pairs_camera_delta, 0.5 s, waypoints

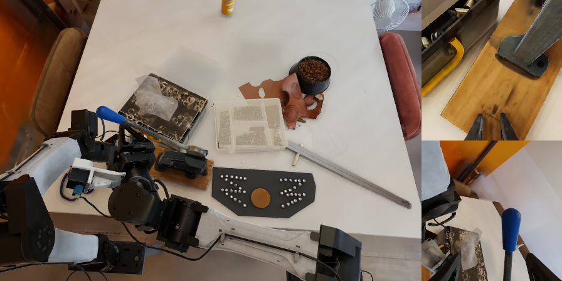R -194 -1 520, -47 -78 41, 50 -62 -60, 74. L -240 52 783, 51 16 85, 29 89 -34, 21. Camera 779, 1 -38 -93

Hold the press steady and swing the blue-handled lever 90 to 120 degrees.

R: position x=+3 y=-10 z=-13 rotation rx=+0.7 ry=-1.7 rz=+1.6 grip=+1 | L: position x=+2 y=+2 z=+0 rotation rx=-0.5 ry=+0.7 rz=-0.5 grip=-1
